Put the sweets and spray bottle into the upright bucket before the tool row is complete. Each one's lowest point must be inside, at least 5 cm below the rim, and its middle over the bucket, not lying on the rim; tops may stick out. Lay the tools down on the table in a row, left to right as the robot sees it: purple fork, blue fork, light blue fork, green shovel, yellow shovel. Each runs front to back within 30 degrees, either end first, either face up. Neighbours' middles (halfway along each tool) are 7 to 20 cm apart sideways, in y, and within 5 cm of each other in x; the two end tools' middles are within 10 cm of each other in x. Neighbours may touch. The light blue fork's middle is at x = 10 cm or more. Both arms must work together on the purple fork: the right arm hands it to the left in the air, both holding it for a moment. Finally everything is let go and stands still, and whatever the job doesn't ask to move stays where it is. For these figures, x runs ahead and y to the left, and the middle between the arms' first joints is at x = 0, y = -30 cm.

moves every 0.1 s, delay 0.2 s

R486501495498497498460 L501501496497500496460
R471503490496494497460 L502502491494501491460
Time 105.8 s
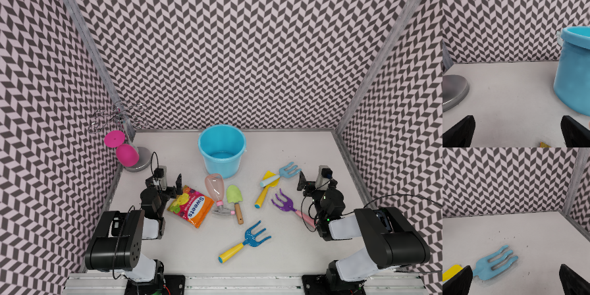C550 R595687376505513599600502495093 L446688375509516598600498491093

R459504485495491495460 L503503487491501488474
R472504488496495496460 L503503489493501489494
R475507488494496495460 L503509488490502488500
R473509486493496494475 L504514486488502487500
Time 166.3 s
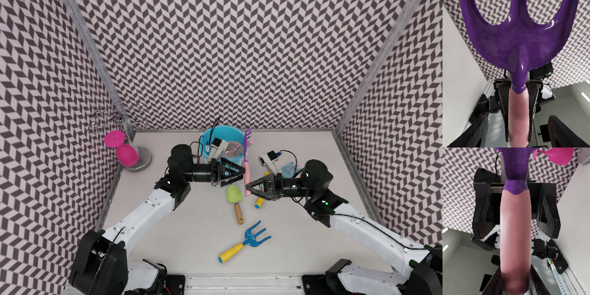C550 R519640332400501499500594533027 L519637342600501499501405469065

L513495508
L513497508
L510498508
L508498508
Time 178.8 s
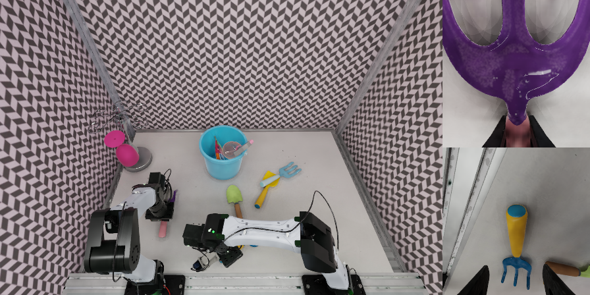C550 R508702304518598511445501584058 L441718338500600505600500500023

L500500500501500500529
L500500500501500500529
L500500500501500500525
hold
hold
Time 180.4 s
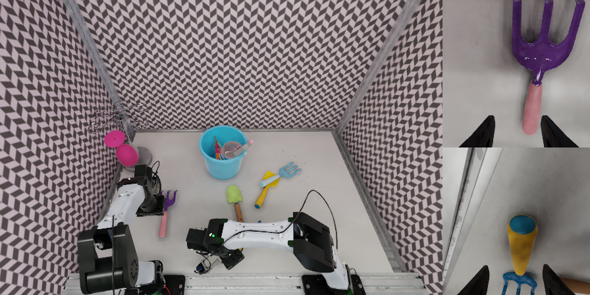C550 R510712304520598510445502584058 L433703338499600509600501507051

R500519501 L464476505508504500500
R499512501 L465476508509505499500
R499506501 L467477509510506499500
R500504501 L479481510508507499500
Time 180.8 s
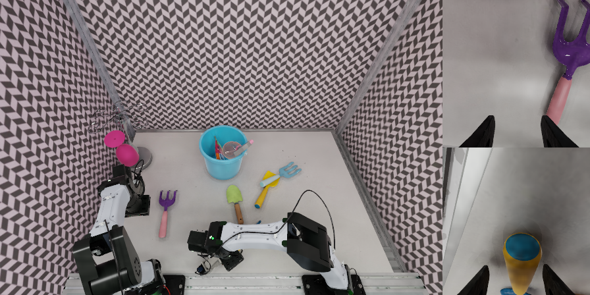C550 R510717304519598510445502583058 L421698336497599512599502512051

R501504501 L484484510507507499500
R502504501 L487486510506506499500
R502504501 L486487510506505498500
R502504500 L486488510506504499500
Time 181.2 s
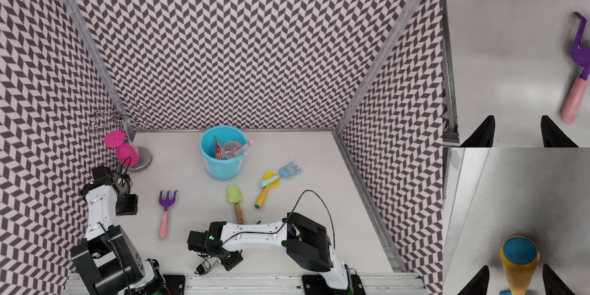C550 R509718304518598510445501583058 L412694336496598517599502512051

R502504500 L489490510505505499500
R502504500 L492490510505505499500
R502504500 L492491510505505499500
R502504500 L493491510505504499500
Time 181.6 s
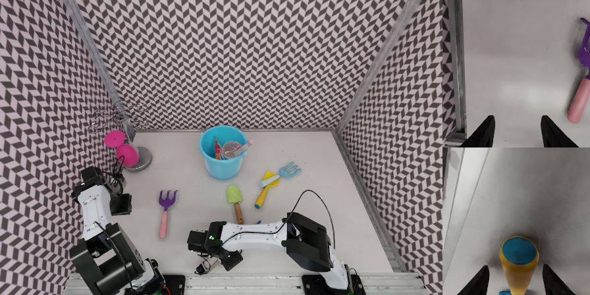C550 R509718304518598510445501583058 L407692336496598520599501512051

R502504500 L493491510504504499500
R502504500 L493491511504504499500
R502502500 L495491511504504499500
R502502500 L498493510504504499500
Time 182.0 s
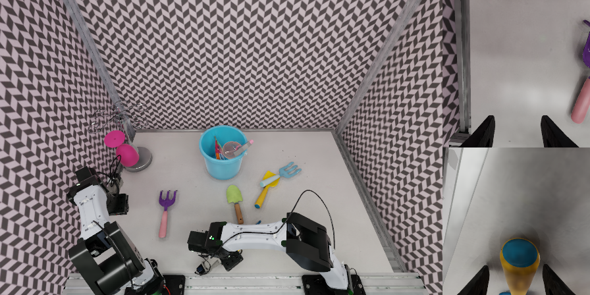C550 R509718304518598510445501583058 L405691336496598521599501512051

R502502500 L500493509504504498500
R502502500 L501494509504504498500
R502502501 L500494509503503499500
R501502500 L500494510503503499500
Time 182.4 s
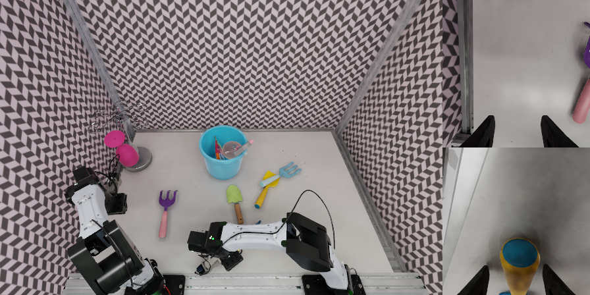C550 R509718304518598510445501583058 L404691336496598522599501512051

R502502500 L500494510503503499500
R502502501 L500494510503503499500
R502502501 L500493510503503499500
R502502500 L500493509503503499500
R502502500 L501494508503503499500
R502502500 L502497506503503499500
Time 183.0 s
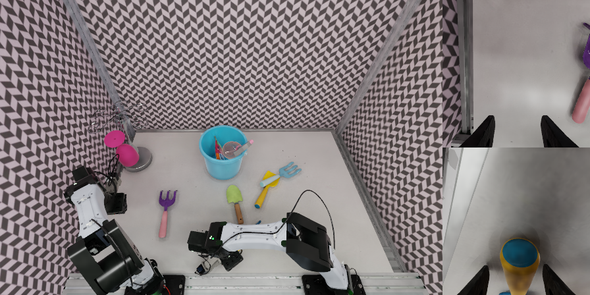C550 R509718304518598510445501583058 L404691337497598522599500512051

R502502500 L502497506502503499500
R502502500 L501497506502503500500
R502502500 L501497506502503500500
R502502501 L501497506502503500500
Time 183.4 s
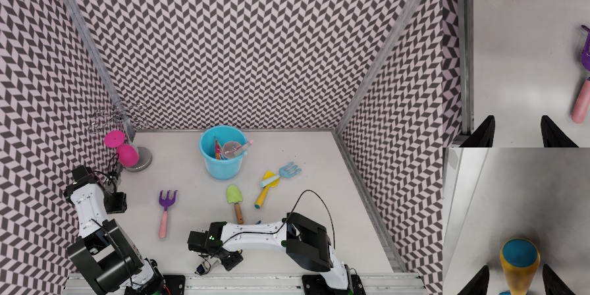C550 R509718304518598510445501583058 L404690337497597522599500512051

R502502500 L501497505502503500500
R502502500 L501497505502502500500
R502502500 L500497505502502500500
R502502500 L500497505
R502502501 L500497505
R502502501 L500497505
R502502500 L500497505
R502502500 L500497505
R502502500 L500498504
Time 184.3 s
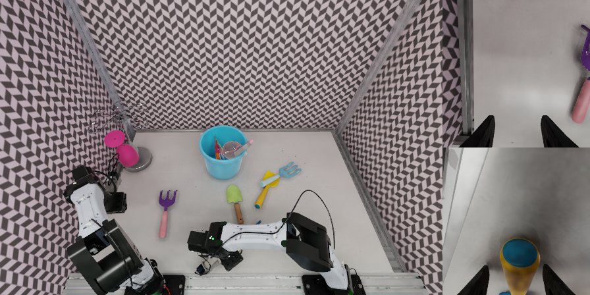C550 R509718304518598510445501583058 L404690337497597523599500511051

R502502500 L500499502
R502502500
R502502500
R502502500500501500460
R502502500500501500460
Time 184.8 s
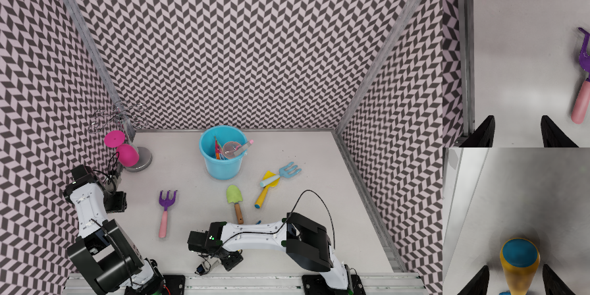C550 R509718304518598510445501583058 L404689338498597524600500510051

R503502499500501499461
R503502498499501499475
R503502498499501499475
R503502499499500499475
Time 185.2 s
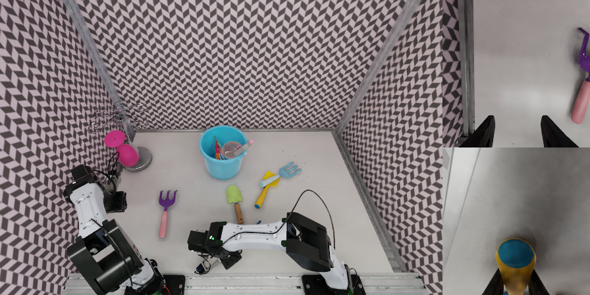C550 R509718305518598512445500583026 L404689338498597524600500510051

R503478499
R503455499500499499490
R493445505501492501490
R481441512502485505490
R475454518503479506490
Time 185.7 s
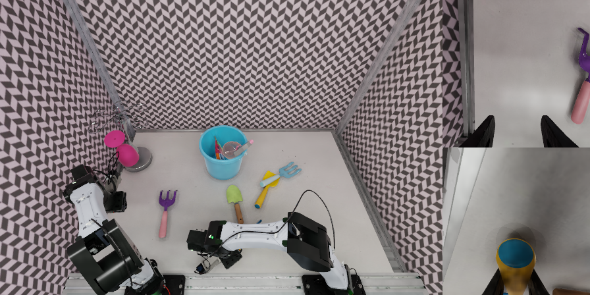C550 R509714305519598511444501583026 L404689338498597524600500510051

R473468522503476505490
R471481524504474504490
R468491525504473503490
R466496524504472503490
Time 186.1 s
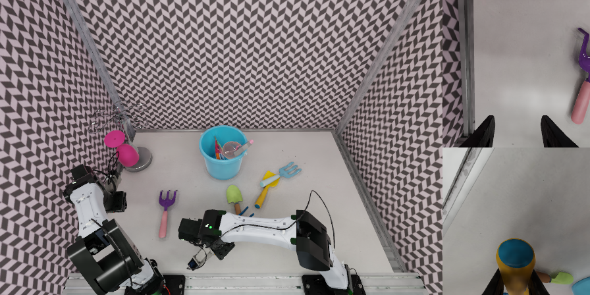C550 R499702310508598516430494571026 L404689338498597524600500510051

R463496525504471505490
R459492526505471507490
R457491526505471508490
R456491526505471508490
